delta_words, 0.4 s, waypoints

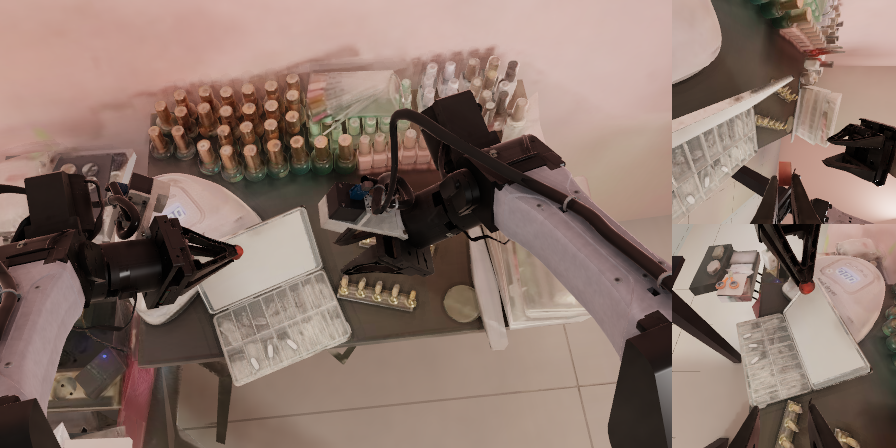R 15 666 296, -76 64 -9, -12 0 99, 31. L -131 675 299, 78 50 36, 47 -86 19, 8. Camera 823, 0 89 45, 100 0 0

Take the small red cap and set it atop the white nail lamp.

R right 33 down 2 away 2 tipaway 3 cw 14 tipright 21 open 1 L left 81 down 6 away 71 tipaway 3 ccw 15 close 6
